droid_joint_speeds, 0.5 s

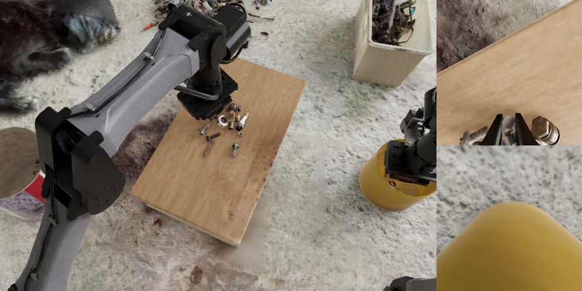R joints -15 91 56 -49 0 0, 274 -377 56, 9 -2 -100, -26 -97 -1, 26. L joints -37 137 139 -85 1 -77, 386 16 130, 8 -7 -99, 64 -76 11, 15. Camera 2 -3 723, 46 1 -89, 0 -100 -1

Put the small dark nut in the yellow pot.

[0.00, -0.11, 0.41, -0.51, 0.00, 0.08, 0.73, 0.06, -0.13, 0.08, -0.05, 0.01, 0.21, 0.89]
